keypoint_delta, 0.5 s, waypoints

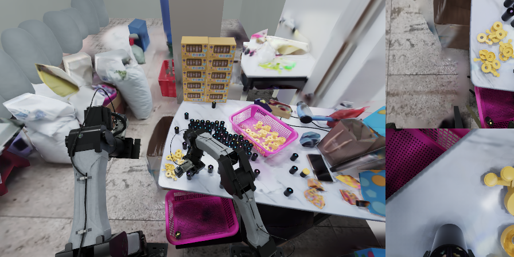R -15 807 433, -24 94 -24, -68 2 73, 27. L -246 529 379, 1 87 50, 100 0 -2, 92. Camera 846, 0 74 68, 100 0 0

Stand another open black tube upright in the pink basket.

R496469461495500508508500490 L500500500
